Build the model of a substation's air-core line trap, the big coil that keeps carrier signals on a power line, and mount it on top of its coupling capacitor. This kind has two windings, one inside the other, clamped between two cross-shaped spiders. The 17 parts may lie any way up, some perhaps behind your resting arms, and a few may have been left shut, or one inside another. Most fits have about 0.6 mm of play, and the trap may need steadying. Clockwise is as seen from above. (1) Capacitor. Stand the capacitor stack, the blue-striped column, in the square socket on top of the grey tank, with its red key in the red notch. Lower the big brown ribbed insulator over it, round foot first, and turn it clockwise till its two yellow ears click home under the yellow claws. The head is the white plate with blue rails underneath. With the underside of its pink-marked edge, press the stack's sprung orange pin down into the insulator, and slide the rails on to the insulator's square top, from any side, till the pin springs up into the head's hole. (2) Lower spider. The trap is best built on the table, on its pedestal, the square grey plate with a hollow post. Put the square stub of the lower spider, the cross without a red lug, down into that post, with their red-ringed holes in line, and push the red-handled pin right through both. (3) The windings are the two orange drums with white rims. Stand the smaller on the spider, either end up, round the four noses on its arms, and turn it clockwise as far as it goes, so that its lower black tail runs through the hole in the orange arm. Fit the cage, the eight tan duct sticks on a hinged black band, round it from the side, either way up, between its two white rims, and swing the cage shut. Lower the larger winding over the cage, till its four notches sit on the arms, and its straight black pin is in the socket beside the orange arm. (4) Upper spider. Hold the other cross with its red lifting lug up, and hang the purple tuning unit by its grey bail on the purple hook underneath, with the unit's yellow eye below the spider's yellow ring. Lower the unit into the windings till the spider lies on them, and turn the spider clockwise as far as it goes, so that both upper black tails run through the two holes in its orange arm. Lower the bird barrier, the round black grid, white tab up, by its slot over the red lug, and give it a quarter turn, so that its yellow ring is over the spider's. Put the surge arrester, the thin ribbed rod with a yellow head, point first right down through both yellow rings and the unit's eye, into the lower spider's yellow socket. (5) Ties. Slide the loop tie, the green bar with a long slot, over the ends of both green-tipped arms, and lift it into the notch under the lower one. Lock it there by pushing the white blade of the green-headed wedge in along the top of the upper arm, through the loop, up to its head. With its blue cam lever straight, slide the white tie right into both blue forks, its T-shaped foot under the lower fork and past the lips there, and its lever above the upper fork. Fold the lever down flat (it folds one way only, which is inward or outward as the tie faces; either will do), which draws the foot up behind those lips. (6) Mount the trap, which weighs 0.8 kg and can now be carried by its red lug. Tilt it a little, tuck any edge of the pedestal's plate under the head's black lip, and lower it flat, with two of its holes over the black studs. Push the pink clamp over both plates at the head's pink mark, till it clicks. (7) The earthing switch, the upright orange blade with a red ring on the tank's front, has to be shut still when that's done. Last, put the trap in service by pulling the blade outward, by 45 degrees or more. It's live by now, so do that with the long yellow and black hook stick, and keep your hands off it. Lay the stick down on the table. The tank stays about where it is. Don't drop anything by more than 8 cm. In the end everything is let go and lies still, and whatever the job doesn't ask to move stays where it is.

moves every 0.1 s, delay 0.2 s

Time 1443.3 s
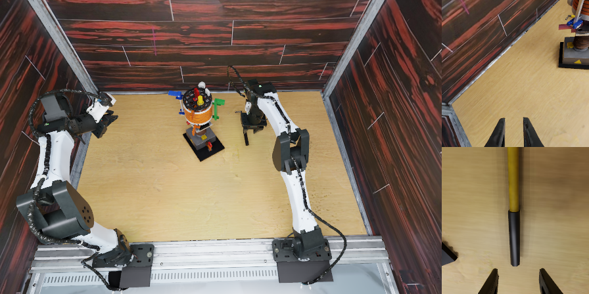C559 R535723400489599498599511508040 L410676385542557571572526436021

R499494496 L503520459476481494500
R500495497 L503520460477480495500
R500495498 L504521459477480496500
R500496498 L503521457478480496500
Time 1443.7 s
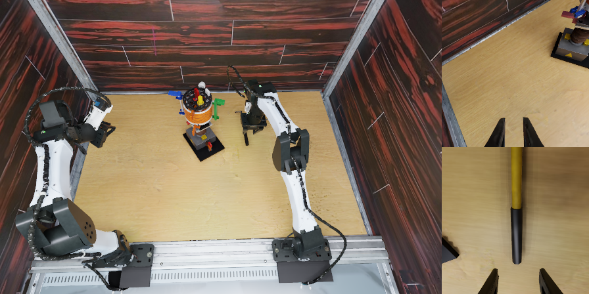C559 R534723399488599496599513508040 L409678374531569566585511448021

R500496498 L502521457478479497500
R500496498 L502520456479478498500
R500496498 L502519455480478499500
R501496498 L500519454480477500500
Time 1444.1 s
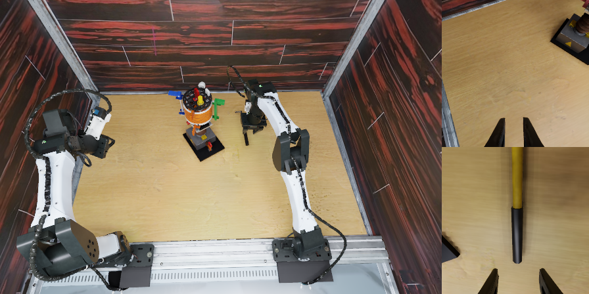C559 R534723399488599496599513508040 L410681361521579558594500467021

R501496498 L498516456482477502500
R500496498 L497514460483479502500
R500496498 L497512468486483502500
R500496498 L496509473488486502500
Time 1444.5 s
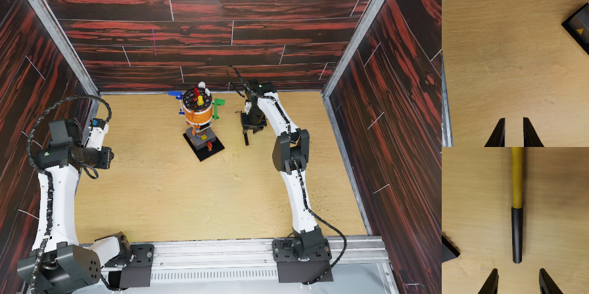C559 R534723399488599496599513508040 L411683348508586550599497489021

R500496498 L497507478489489502500
R500496498 L498505481490491502500
R501496498 L499503484492493502500
R501496499 L499501489494496501500
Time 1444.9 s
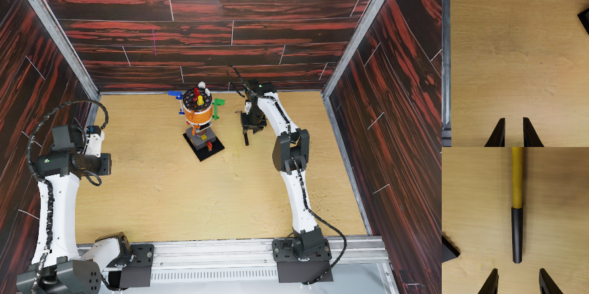C559 R534723399488599496599513508040 L410684341500590544600498504021

R500496498 L500497493496498501500
R500496498 L500495495496499501500
R500497498 L500492496497500501500
R501496499 L500490497497500502500
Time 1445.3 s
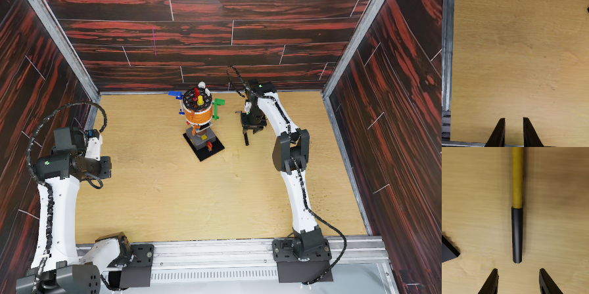C559 R534723399488599496599513508040 L410684337497592540599498510021

R500496498 L501493498497501501500
R500496498 L501496499497501501500
R500497498 L501499500497501501500
R500497498 L501499500497502501500
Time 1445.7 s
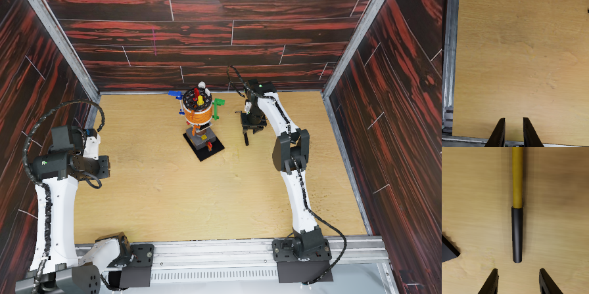C559 R534723399488599496599513508040 L410681336496592540599499512021

R500497498 L501499501497502501500
R501497498 L501499501498502501500
R501497499 L501499502498502501500
R501497498 L501499502498502501500
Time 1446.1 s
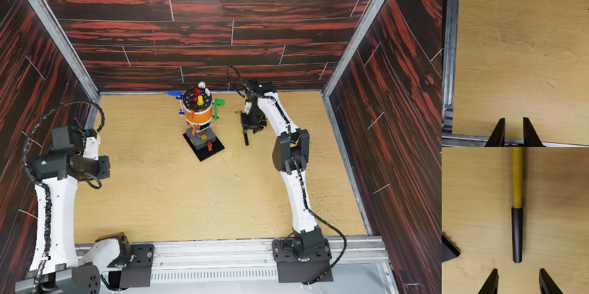C559 R534723399488599496599513508040 L410681336496592539599499513021

R500497498 L501499502498502501500
R500497498 L501499502498502501500
R500497498 L501499502498503501500
R500497498 L501500502498502501500
R500497498
R501497499
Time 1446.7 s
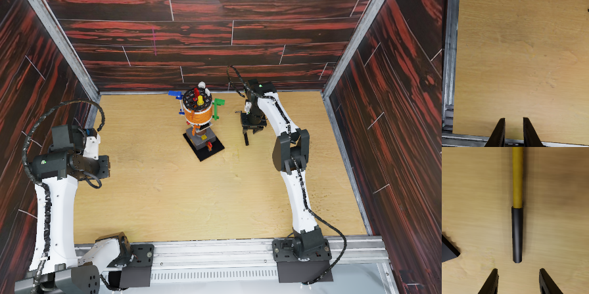C559 R534723399488599496599513508040 L410681336496592539599499512021

R501497499
R501497499
R500497498
R500497499
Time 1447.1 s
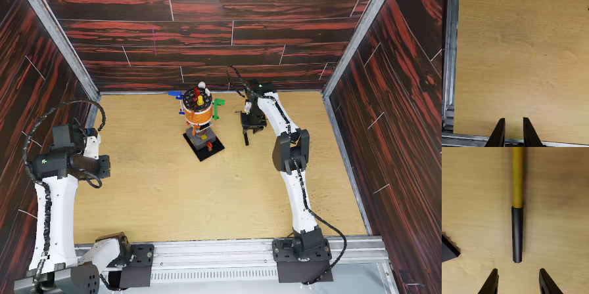C559 R534723399488599496599513508040 L410681336496592539599500512021

R500497499
R500497499
R500497499
R500497499
R500497499
R500497499
R500497499
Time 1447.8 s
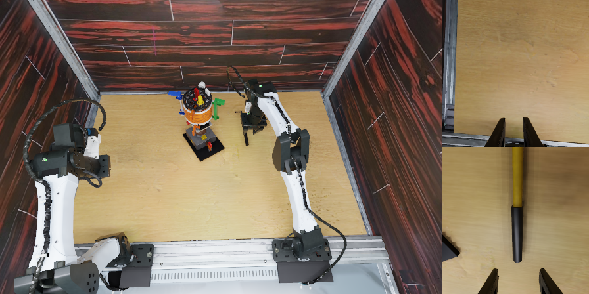C559 R534723399488599496599513509040 L410681336496593538599500512021

R500497499
R500507500501500499500
R499516500
R499516500
R499514505503500499500
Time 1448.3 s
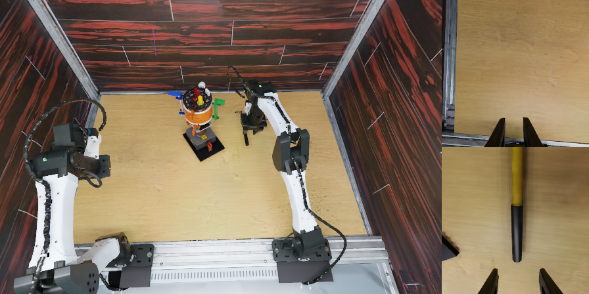C559 R534724398488599494599512508040 L410681336496593538599500511021

R498511507504501500500
R498511506504501499500
R498507505503501499500
R498505505504501499500
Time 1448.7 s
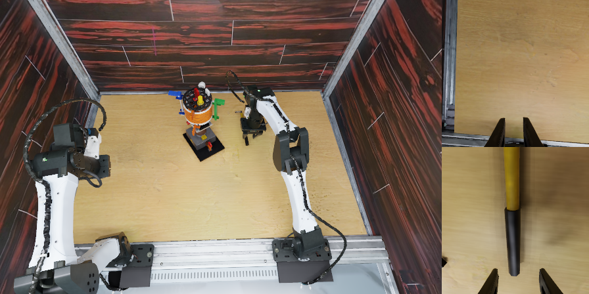C559 R535730397488599493599512508040 L410681336496593538599500511021

R498504506504501499500
R499507504503501499500
R499506504
R499507503
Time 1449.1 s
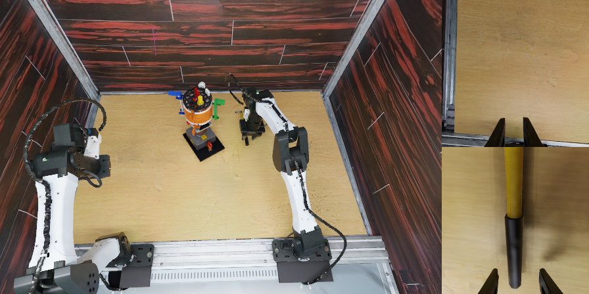C559 R534733397488599494599512509040 L410681336496593538599500511021

R499506503
R500503503
R500502503
R500502503
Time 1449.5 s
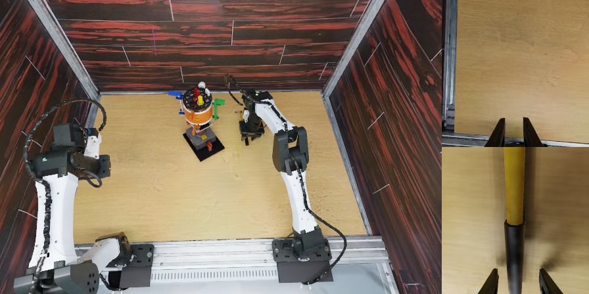C559 R534735397488599494599512509040 L410681336496593538599500511021

R500502503
R500502503
R500502502
R500502502
R500502501
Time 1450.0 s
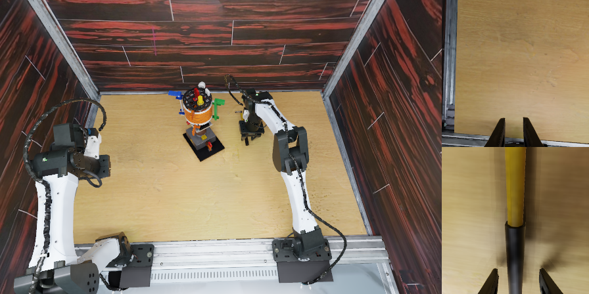C559 R534735398488599495599513509040 L410681336496593538599500511021

R500502501
R500502501
R500502501
R500502501
R500502501
R500502501
R500502501
R500502501
R500502501
R500502501
R500502501
hold
R500502501
R500502501
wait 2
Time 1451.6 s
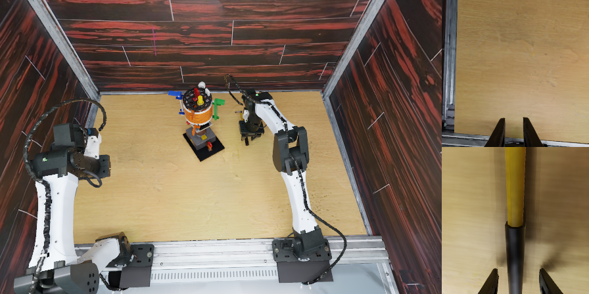C559 R534735398488599495599512509040 L410681336496593538599500511021

hold
hold
hold
R500502501500500500460
R500501501500500500460
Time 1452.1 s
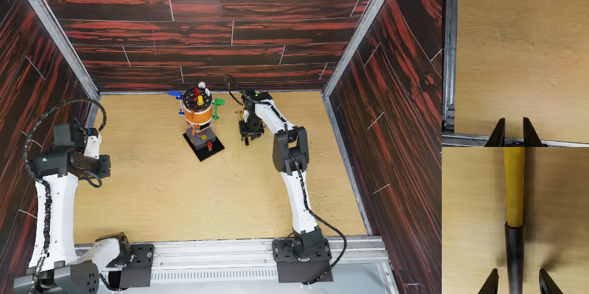C559 R534735398489599496599512508040 L410681336496593538599500511021

R500501500499500500483
R501501499499500500487
R501501499499500500488
R501501499499500500488
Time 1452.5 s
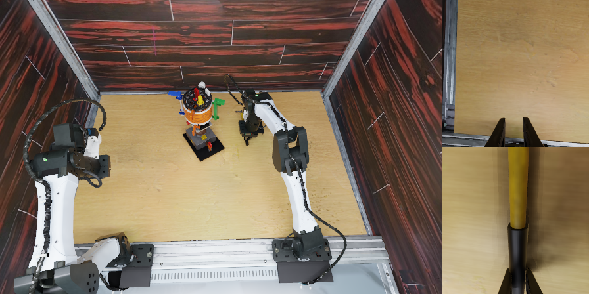C559 R533735398488599497599512508014 L410681336496593538599500511021

R501501498
R501501498
R501501498
R501501498
R501501498
R501500498
R501501498
R501501498
R501501498
R501501498
R501501498
R502501498
R501501498
R501501498
R502501498
R502501498
R502501498
R501501498
R501501498
R501501498
R501501498
R502501498
R501501498
R501501498
R501501499
R501496500 L502498510502504499500
R500492501500500500490 L504496520505508499500
R500484502 L508497534509513499500
R500477502 L511498544513517498500
R500478501 L511498540513516498500
R501471499503499500490 L512500542515517499500
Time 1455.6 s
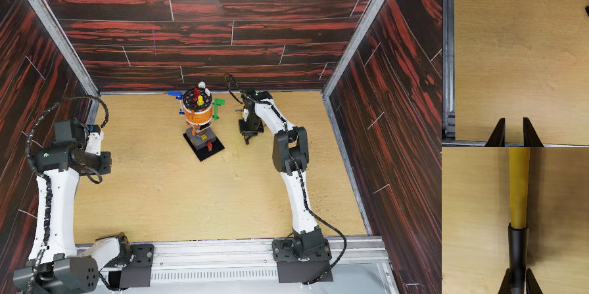C559 R533733399488599498599512509014 L411682341498592540600500505021

R502467495504498500490 L514502544516519499500
R502467495504498501490 L513504537513517499500
R503460487505494500490 L514506537512517499500
R505460478505489498490 L515505536514517500500
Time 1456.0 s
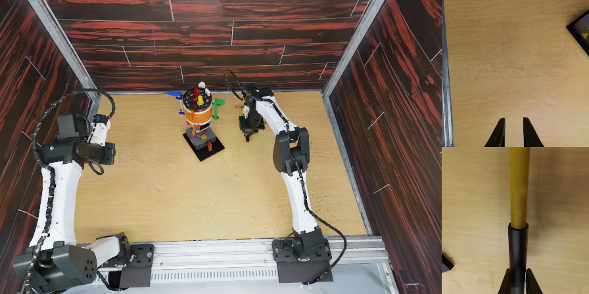C559 R533727399488599499599512509014 L413682353505586550600499490021

R506465474504487496490 L515505534514517500500
R505473470502483495490 L516505535515518500500
R504482466500481493490 L517504537517520500500
R505491469498483493490 L516503531515517500500
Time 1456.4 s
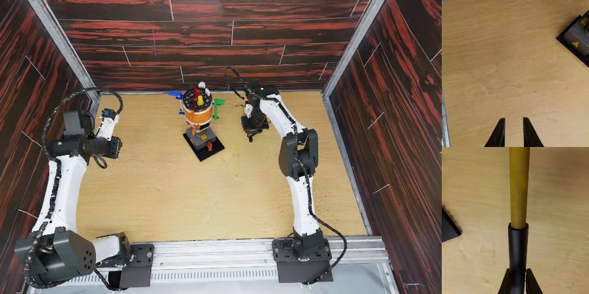C559 R535717391489599500598511516014 L416684362513581557597501477021

R503495467496483493490 L517502530515518501500
R502496465495482493490 L518501530517518501500
R502497467495484494490 L517501527516517501500
R496496465495485494490 L517503525515517501500
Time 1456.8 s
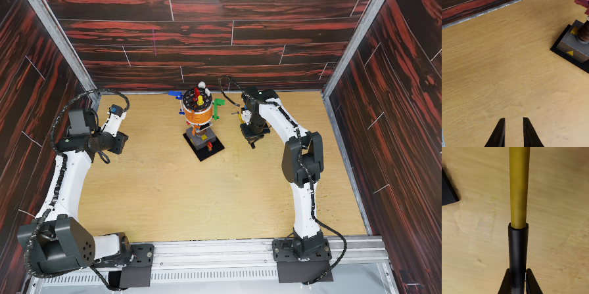C559 R535715381496600495595506531014 L419686371520575564593506463021

R493497463495485494490 L517501524516517502500
R492498461495486494490 L518500523516517502500
R486497461495488495490 L520502523518519502500
R482496464496491496490 L522501524520521503500
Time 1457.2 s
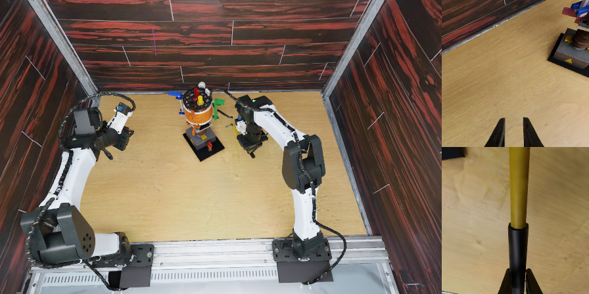C559 R533716370502599489590503544014 L422687378528568568587513452021

R488495476497495497490 L518500518517516502500
R489495481498498498490 L520499516519517503500
R490495485 L521497516521519503500
R490495485 L524500516523521504500
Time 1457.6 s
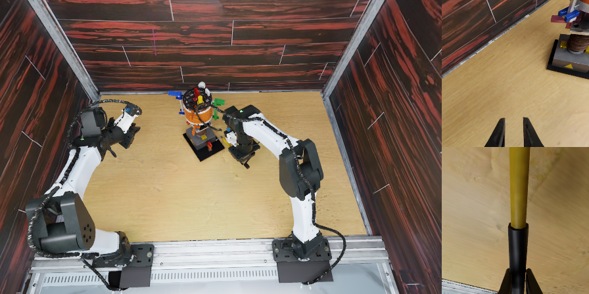C559 R526716359507599486584502555014 L426690384536560571578522442021

R489495486 L525501515524522505500
R493495489 L527500511525522505500
R498495493 L527497510527523505500
R502495496 L526496507527522506500
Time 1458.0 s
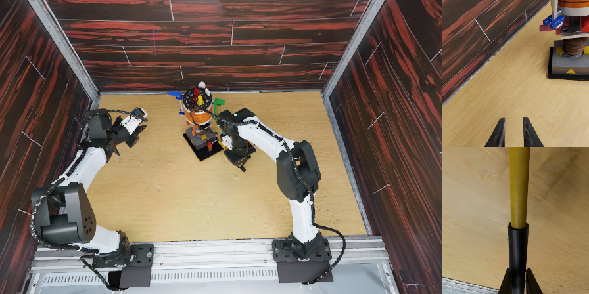C559 R522716356508599486584501555014 L431692389546550574567535435021

R502495496 L526496504527522506500
R503495496 L526496499528522506500
R503495496 L526496496528522506500
R503495496 L526497492528521506500
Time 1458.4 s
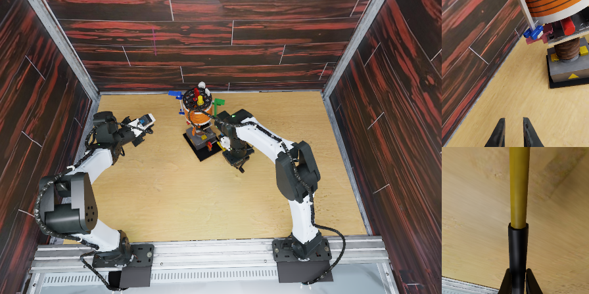C559 R521716355508599486584501554014 L438694392556538573552552432021

R502495497 L526497490528521506500
R502495497 L525497487529520506500
R502495497 L524498485529520507500
R502495497 L524498481529519507500
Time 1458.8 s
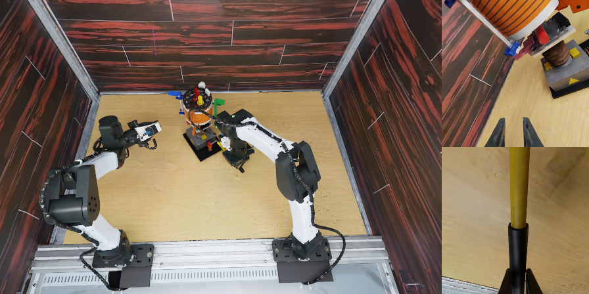C559 R522716355508599486584501554014 L444696391567527569536570438021

R502495497 L523498479529519507500
R502496497 L523499476528519506500
R502495497 L522500475528518506500
R502495497 L522501472528518506500
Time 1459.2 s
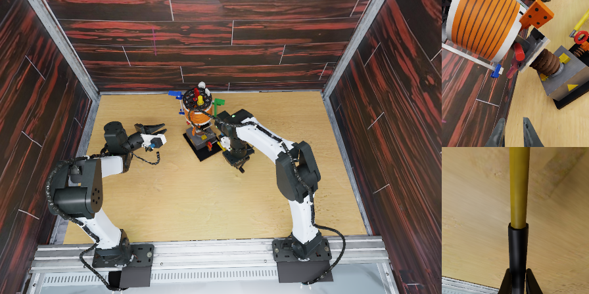C559 R522716355508599486584501554014 L450697388576516563522585452021

R502496497 L521501470528517506500
R502496497 L519502470527516506500
R503496497 L517501472525515505500
R503496497 L514501475521512504500
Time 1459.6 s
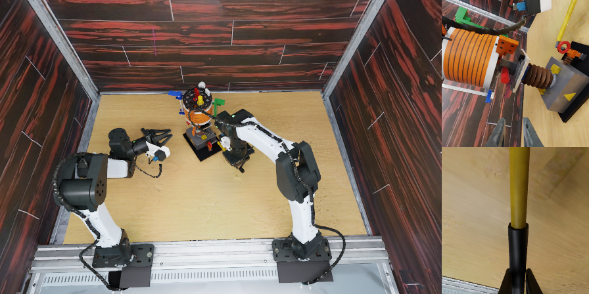C559 R522716355508599486584501554014 L457698382584508553510595470021

R502496497 L512501478517510503500
R502496497 L510502479513509503500
R502497497 L508503482511508502500
R502497497 L507505483509507502500
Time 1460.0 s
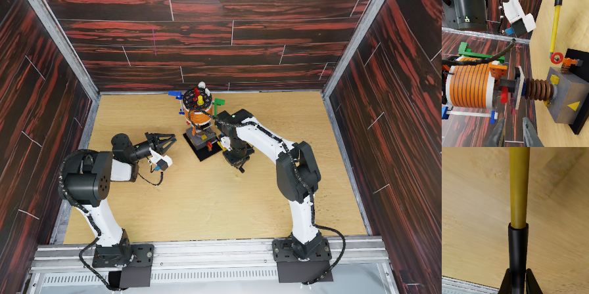C559 R522716355508599487584501554014 L461698378589503546503599488021

R502497497 L508507484507506502500
R502497497 L509507485506505501500
R502497497 L508506487504504501500
R502497497 L505506489502503501500
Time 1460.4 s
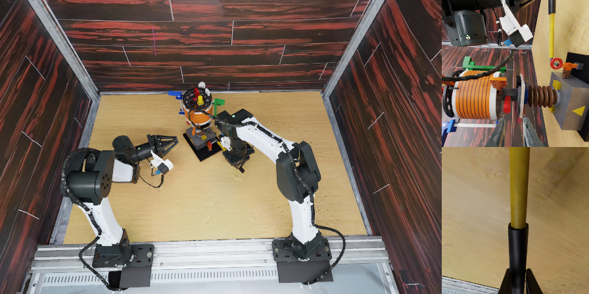C559 R522716355508599487584501554014 L463698375591500541501600498021

R502497498 L502505491
R501498499 L501505492
L501505492
L501505492
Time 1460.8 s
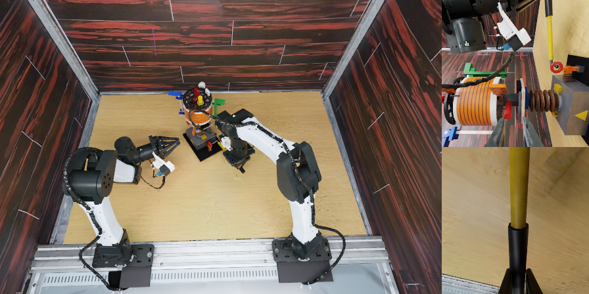C559 R522715355508599486584501554014 L464699374592500540500600501021

L501505492
L501505492
L501504493
L501502496
